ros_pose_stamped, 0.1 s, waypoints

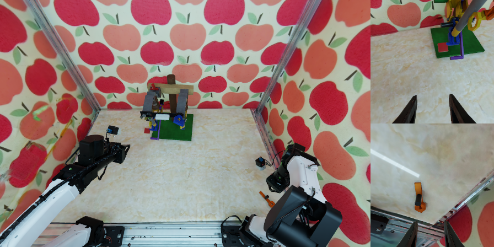R 169 -451 90, -7 -10 -99, 54 -84 5, 36. L 314 226 200, 79 -20 -58, -25 -97 -1, 44. Camera -59 -56 798, 65 0 -76, 0 -100 0
right_pose: {position: {x: 0.1693, y: -0.4508, z: 0.0903}, orientation: {x: 0.959, y: 0.278, z: -0.046, w: 0.040}}
right_gripper: {position: 0.0359}
left_pose: {position: {x: 0.3142, y: 0.2258, z: 0.1996}, orientation: {x: 0.880, y: -0.113, z: 0.457, w: 0.055}}
left_gripper: {position: 0.0440}

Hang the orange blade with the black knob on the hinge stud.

right_pose: {position: {x: 0.1533, y: -0.4447, z: 0.0803}, orientation: {x: 0.953, y: 0.295, z: -0.064, w: 0.020}}
right_gripper: {position: 0.0371}
left_pose: {position: {x: 0.3152, y: 0.2256, z: 0.2059}, orientation: {x: 0.874, y: -0.105, z: 0.471, w: 0.057}}
left_gripper: {position: 0.0442}
